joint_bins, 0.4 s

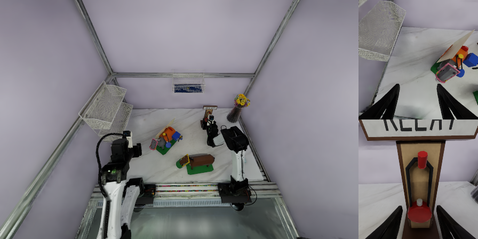R joints 16 125 51 69 17 2, 525 -204 95, 99 -2 -10, -2 -100 -1, 63. L joints 5 33 51 -57 -1 -1, 202 325 249, 77 8 -64, 10 -99 0, 71. Camera -125 63 892, 63 -2 -77, -1 -100 1

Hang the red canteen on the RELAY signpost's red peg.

133 111 99 138 133 128 171 128 128 128 128 128 128 192
